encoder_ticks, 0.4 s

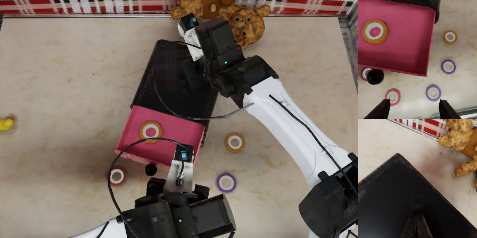R joints 30 114 105 -37 0 0, 476 -33 197, 59 33 -74, 49 -87 0, 0. L joints -75 91 85 -67 -31 -60, 175 1 203, 55 -11 -83, -18 -98 0, 61. Camera 52 12 885, 37 -2 -93, -2 -100 1
2392,3348,3243,1624,2047,2051,0,1196,3080,3011,1285,1696,1370,61

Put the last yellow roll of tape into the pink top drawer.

2391,3358,3240,1607,2045,2053,0,1133,3306,3009,1523,1675,1332,61
